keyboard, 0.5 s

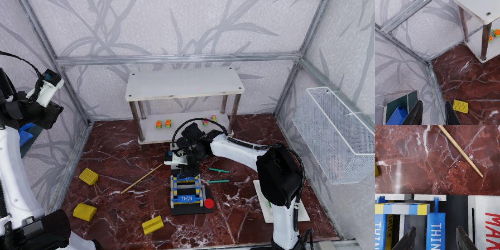R -28 725 429, -51 86 -3, -6 0 100, 45. L -407 388 453, -3 57 82, 87 42 -26, 27. Camera 828, 0 72 70, 100 0 0

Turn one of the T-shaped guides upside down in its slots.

R> a1 f1 L> d1 f2 s1 x1
